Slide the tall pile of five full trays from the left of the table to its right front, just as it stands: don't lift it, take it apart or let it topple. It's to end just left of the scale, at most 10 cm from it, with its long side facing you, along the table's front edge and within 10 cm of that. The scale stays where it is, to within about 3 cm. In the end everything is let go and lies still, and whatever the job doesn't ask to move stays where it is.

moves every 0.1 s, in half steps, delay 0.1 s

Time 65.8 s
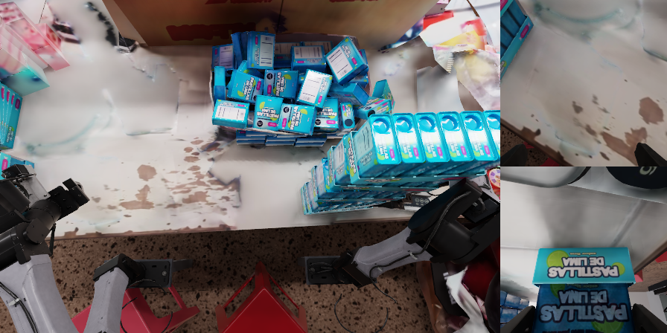C572 R593697293442582494508499400081 L378661284465578552584500555091

R524506506505498490490
R520506504505498492490
R520506506505498492490
R520506506505498492490
R520506504505498492490
R520506504505498492490
R520506504505498492490
R520506504505498492490
R520506506505498492490
R520506506505498492490
R520506504505498492490
R520504504505498492490
R520504504505498492490
R518504503505498492490
R520506504505498492490
R520506504505498492514
R520506504505498492512
R518504503505498492510
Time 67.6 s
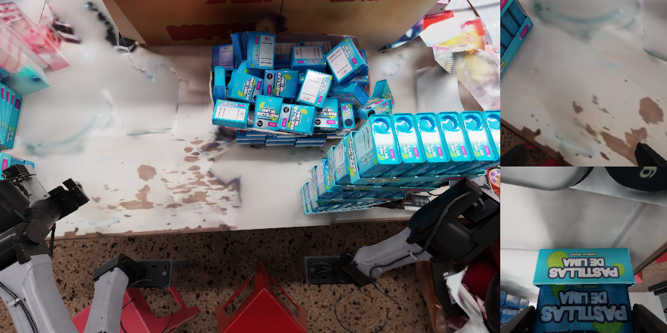C572 R597699294447585497508501400090 L378661284465578552584500555091

R490494497
R472488494495498512500
R470488494495500512500
R484484495497504510500
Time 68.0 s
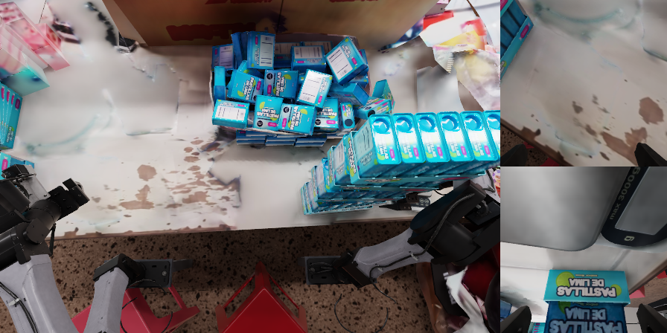C572 R600700294450587498509503400090 L378661284465578552584500555091

R498480496499506508500
R524472500506514502500
R546466506510518497500
R564456505515524491500
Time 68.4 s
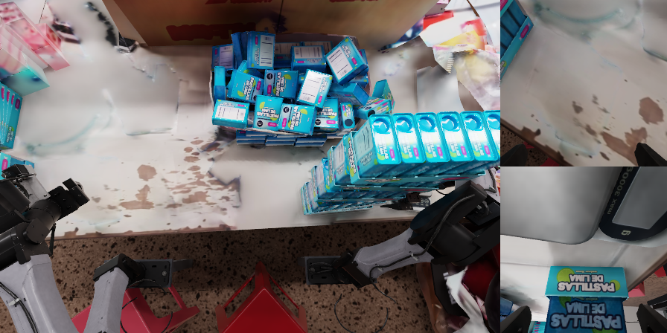C572 R603698294451587500506504400090 L378661284465578552584500555091

R572448508519524487500
R568436507521522484500
R564424509524520480500
R550416508526514478500
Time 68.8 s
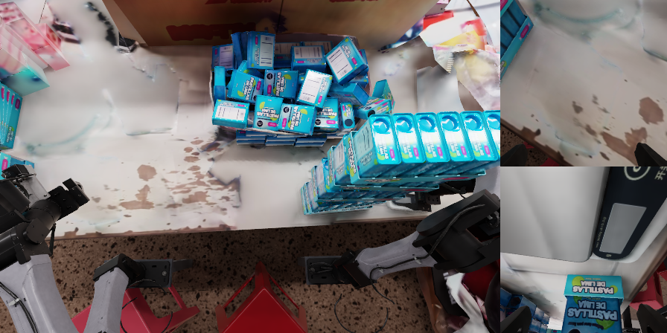C572 R614693295458590511496510401090 L378661284465578552584500555091

R538414507526512478500
R518436505519508485500
R504458504513504493500
R498474506508502499500
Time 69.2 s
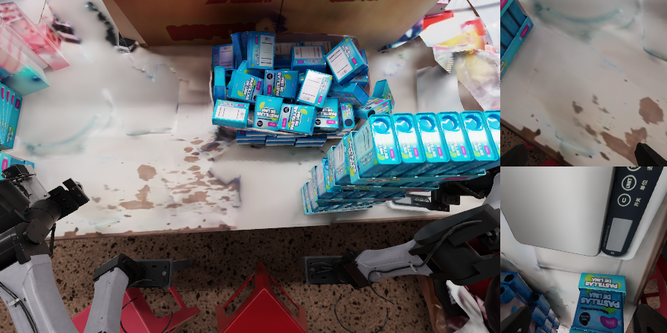C572 R620684295469593521493520402090 L378661284465578552584500555091

R498480506508502501500
R498480506508502501500
R500482506508502501500
R500484506508502499500
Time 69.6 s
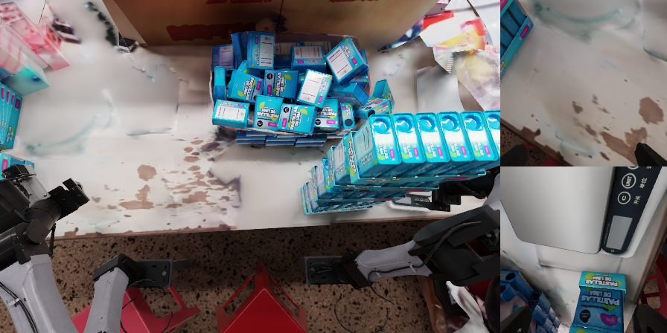C572 R620683295469593521493520402090 L378661284465578552584500555091

R500486504506502498500
R500488502
R500494502
hold
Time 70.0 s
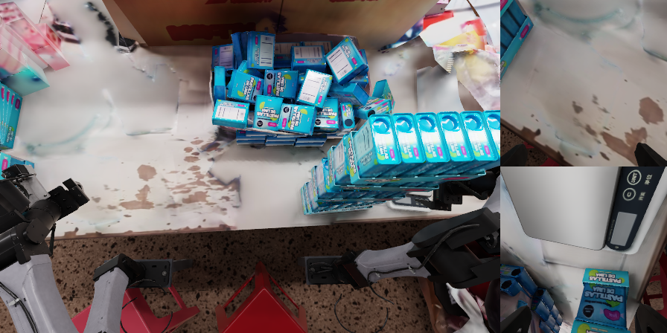C572 R620681296470592524493523403090 L378661284465578552584500555091

hold
hold
hold
hold
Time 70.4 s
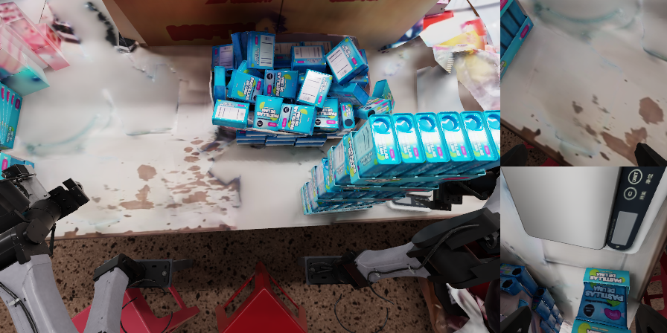C572 R620681296470592524493523403090 L378661284465578552584500555091

hold
hold
hold
hold
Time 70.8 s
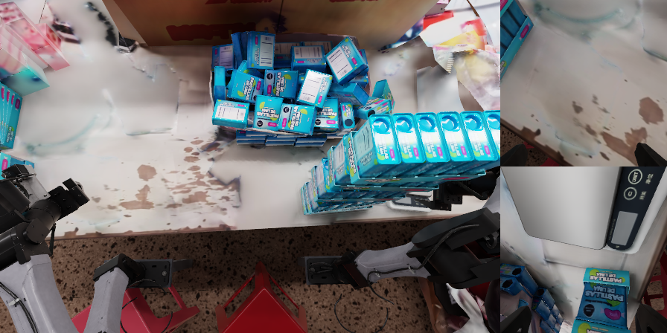C572 R620681296470592524493523403090 L378661284465578552584500555091

hold
hold
hold
hold
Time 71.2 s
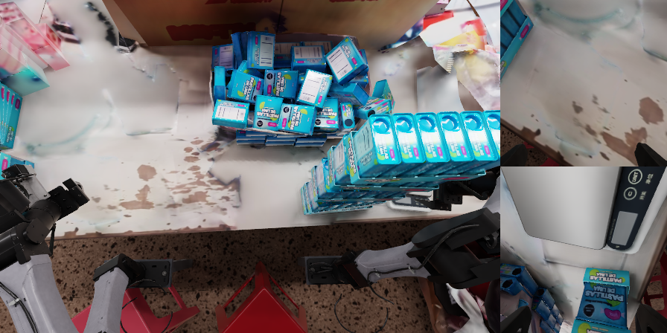C572 R620681296470592524493523403090 L378661284465578552584500555091

done
